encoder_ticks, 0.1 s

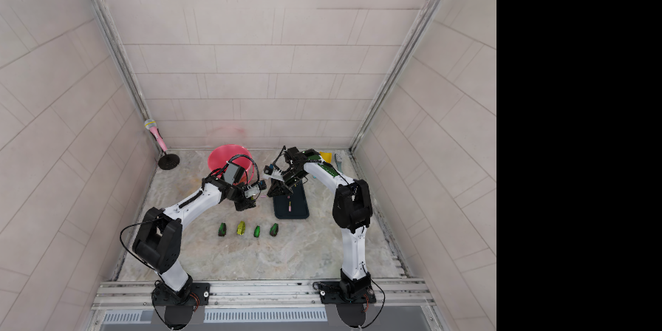R joints 20 123 106 -73 -51 -64, 344 -38 142, -27 72 -64, -94 -4 34, 6. L joints -30 95 70 -35 22 40, 317 43 134, 21 -56 -80, 97 24 8, 45. Camera -127 66 892, 65 -1 -76, -1 -100 0
2280,3450,3256,1216,1473,1323,6,1704,3124,2845,1647,2298,2505,45

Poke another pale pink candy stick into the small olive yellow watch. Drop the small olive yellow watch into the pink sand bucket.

2279,3456,3263,1188,1437,1307,0,1709,3102,2840,1670,2293,2502,35
